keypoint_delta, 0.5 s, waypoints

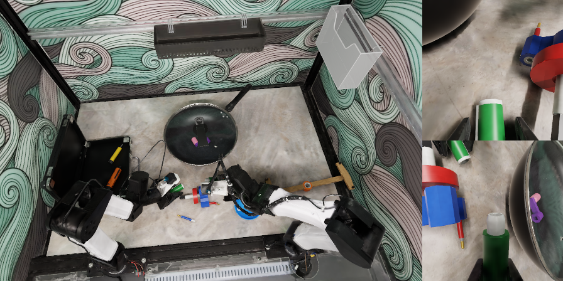R 8 873 356, -52 66 54, 4 -62 79, 20. L -161 955 351, 71 57 43, 51 1 -86, 42. Camera 968, -2 86 52, 100 3 0

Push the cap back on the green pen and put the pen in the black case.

R500500500501488515499512485 L498505498495503504498504495
